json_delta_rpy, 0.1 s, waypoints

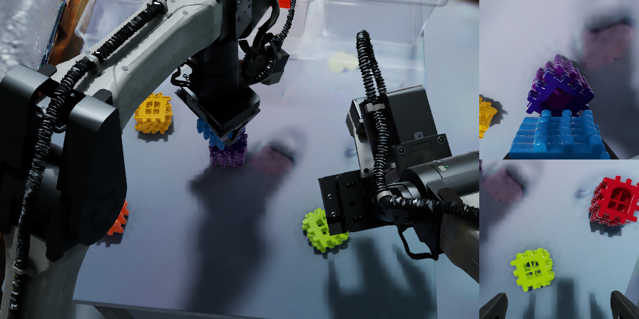R 264 -163 106, 41 8 -91, 20 -98 0, 85. L 382 26 91, -4 2 -100, -76 -64 2, 49. Camera -31 -20 733, 49 2 -87, 0 -100 -2

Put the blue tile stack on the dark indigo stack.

{"right": {"position": {"x": -0.8, "y": -0.2, "z": 0.8}, "rotation": {"roll": -0.1, "pitch": -0.2, "yaw": -0.2}}, "left": {"position": {"x": 8.0, "y": -6.0, "z": -20.0}, "rotation": {"roll": -1.0, "pitch": -1.3, "yaw": 0.0}, "grip": 0.08}}
